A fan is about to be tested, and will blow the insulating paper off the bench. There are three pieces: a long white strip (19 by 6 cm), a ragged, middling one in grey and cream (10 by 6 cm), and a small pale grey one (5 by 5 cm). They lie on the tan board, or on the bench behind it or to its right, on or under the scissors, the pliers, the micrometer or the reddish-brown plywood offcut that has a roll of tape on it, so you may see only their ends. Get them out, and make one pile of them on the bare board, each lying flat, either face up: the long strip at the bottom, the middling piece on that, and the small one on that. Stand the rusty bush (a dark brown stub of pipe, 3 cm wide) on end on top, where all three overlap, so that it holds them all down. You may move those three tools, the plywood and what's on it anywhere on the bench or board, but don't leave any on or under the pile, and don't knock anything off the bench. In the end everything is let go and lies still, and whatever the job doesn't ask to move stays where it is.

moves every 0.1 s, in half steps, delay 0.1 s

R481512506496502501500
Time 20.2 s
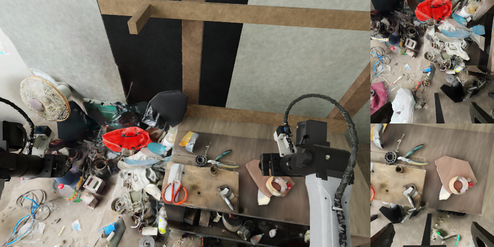C549 R574646330499589546600501499093 L396644330500588548600500499094

R463524510494502502500
R429546522488504502492
R411560530484510503492
R396572537482516504490
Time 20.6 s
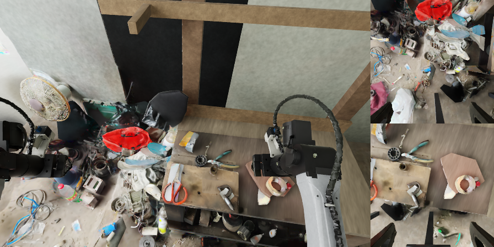C549 R563652332497592540600502503086 L396644330500588548600500499094

R394578542480522504494
R394578544482524502491
R393576545482526502494
R390576543484526501491
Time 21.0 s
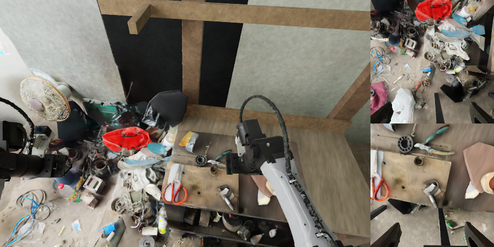C549 R546663337497596529600503499076 L396644330500588548600500499094

R388574542484526501494
R384568545486524503491
R383562548486524503494
R382564546486522503491
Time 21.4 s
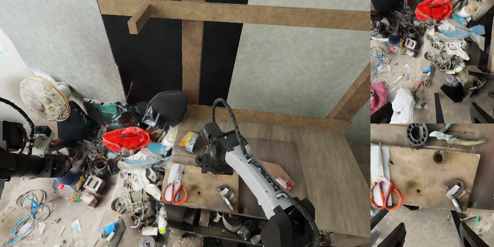C549 R526678343499599517600502492065 L396644330500588548600500499094

R381566542482522502494
R381570536480520503491
R381574529477518501494
R401586514477516499495
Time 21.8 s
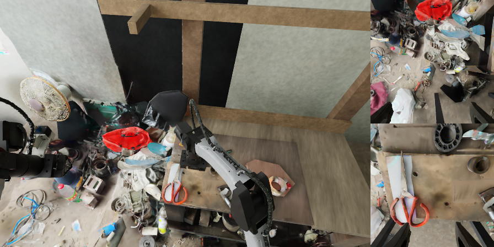C549 R506690353499599510599503484054 L396644330500588548600500499094

R417596505478512497500
R448590490482510496500
R465574491488506496500
R482540491493504498500
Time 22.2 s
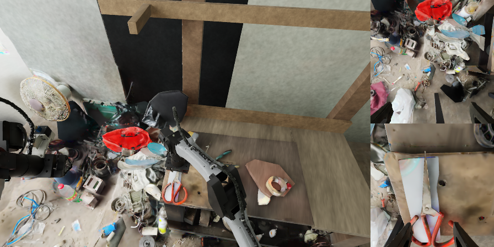C549 R493706356500600502598501479051 L396644330500588548600500499094

R490518495
R496508493
R499508490
R501508489
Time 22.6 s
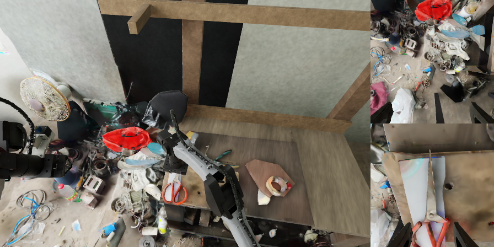C549 R491709356499600502598502478051 L396644330500588548600500499094

R500508487495502497500
R500508487495500497500
R501508489495500497500
R503508491495500497500
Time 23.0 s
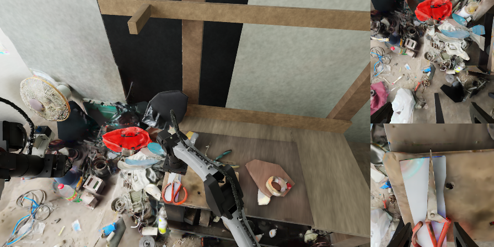C549 R491709356499600502597502477051 L396644330500588548600500499094

R504506492
R504502494
R503500497
hold
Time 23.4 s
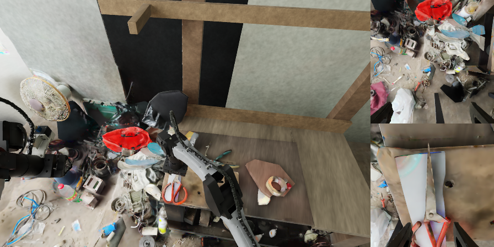C549 R491710355500600500597500477051 L396644330500588548600500499094

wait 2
R501514502
R499528503499500498500
R499540503
R494544508
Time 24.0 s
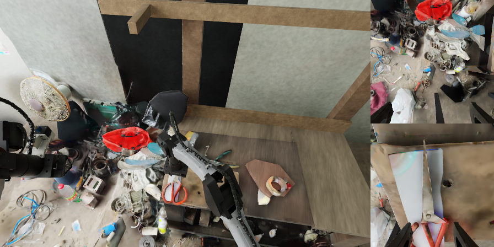C549 R491713354501600498597499477051 L396644330500588548600500499094

R495540510
R492530513
R492518513
R493510511
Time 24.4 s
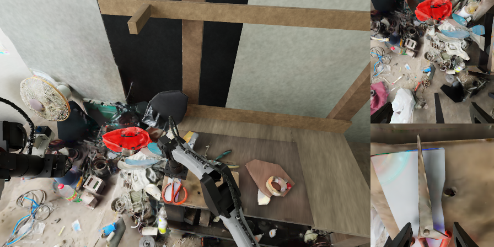C549 R492718354502600497597498477051 L396644330500588548600500499094

R495506510
R494504508
R494502508
R496502508
R496502508
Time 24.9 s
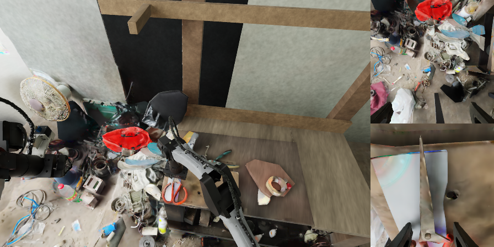C549 R491718354501600498597498477051 L396644330500588548600500499094

R496502506
R499502504502500499460
R499502504502500499460
R503502503500500500467
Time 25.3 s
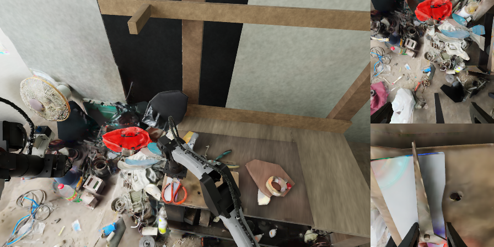C549 R491718355500600499597499477034 L396644330500588548600500499094

R503502501499500498466
R504502501499500498466
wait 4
R503488501
R503474501
R504458501
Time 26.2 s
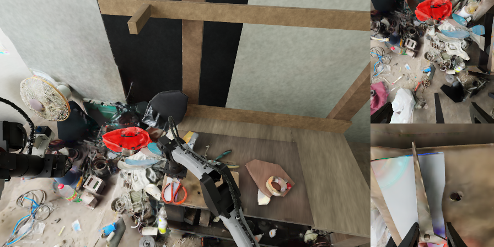C549 R491718355500600499597499477034 L396644330500588548600500499094

R508442499
R517434494
R527434491501500502490
R521442489
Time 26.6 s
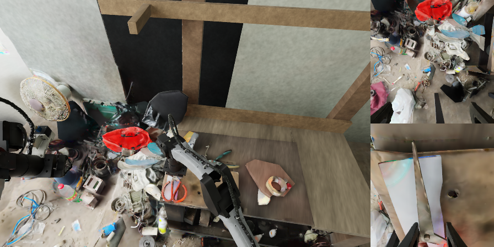C549 R491715356502600499597498478034 L396644330500588548600500499094

R518444492
R511440496504500505490
R508440497504498507490
R507440496504498507490
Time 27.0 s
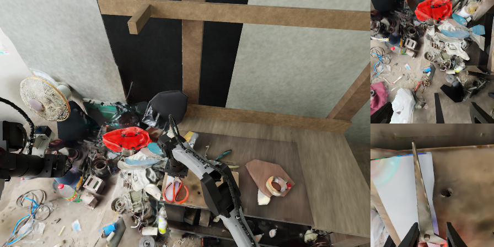C549 R493716355503600498597496478034 L396644330500588548600500499094

R507440496504498507490
R506444498504500507490
R501458497502500506490
R499482498
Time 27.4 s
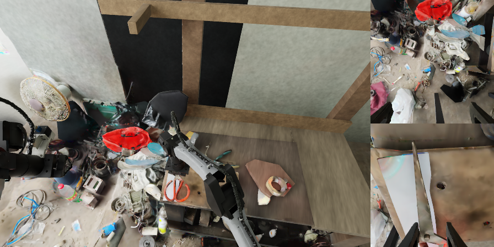C549 R494709355502600500598498478034 L396644330500588548600500499094

R497500497
R494504500
R492504503
R493504504
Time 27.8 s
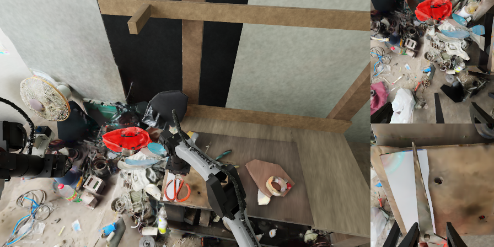C549 R494708354501600499598499478034 L396644330500588548600500499094

R495504504
R497508503
R500510500
R500510500
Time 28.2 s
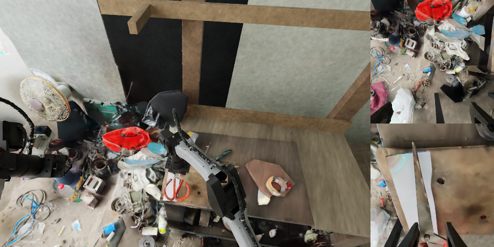C549 R493707355500600500598500478034 L396644330500588548600500499094

R500510500
R500510500
R500510500
R501508497
R501504497
hold
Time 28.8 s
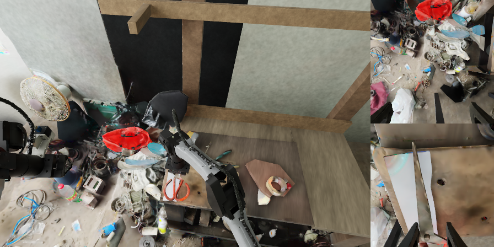C549 R493708355500600499598500478034 L396644330500588548600500499094

hold
R521490495500504500490
R544476492500508500490
R585454484500514500490
R614416487508518504490
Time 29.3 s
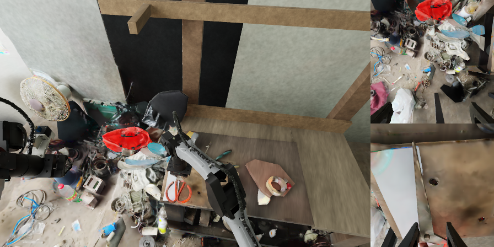C549 R497711352503600495597496476034 L396644330500588548600500499094

R636404490513522506490
R645416491515522508490
R648448488513520506490
R651476485509518503490
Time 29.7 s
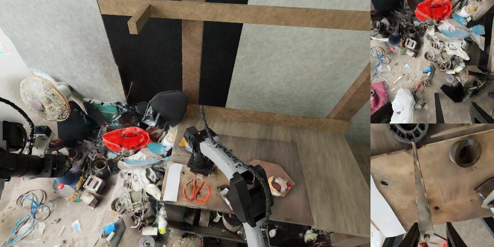C549 R520700349502600496593497463034 L396644330500588548600500499094

R650486488507516502490
R649484490509514503490
R649480490511514503490
R650480488513512502490
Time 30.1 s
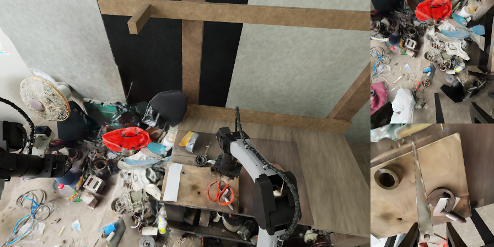C549 R547700346501600494586496450034 L396644330500588548600500499094

R651480485511512501490
R651482485510510499490
R650484483508510499490
R652486481508510497490
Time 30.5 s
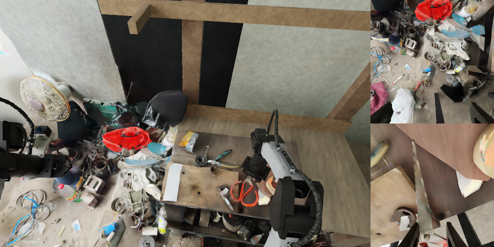C549 R573699343499600496579498439034 L396644330500588548600500499094

R651486479508510497490
R652486483508510497490
R654486488507510496490
R654494486503510497490
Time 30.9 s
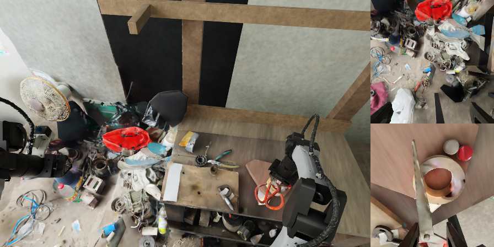C549 R599698340499600499571500429034 L396644330500588548600500499094

R652498481500510500490
R650498477498512501490
R648500476498512501490
R642504476498512501490
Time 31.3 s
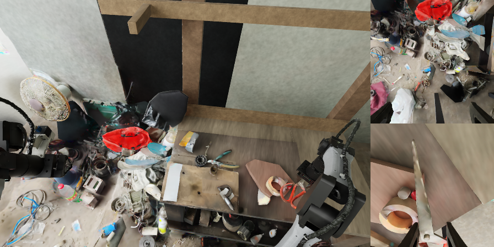C549 R630698337501600501561501421034 L396644330500588548600500499094

R599534480497506503490
R558564483495502504490
R516586486494498506490
R503596501
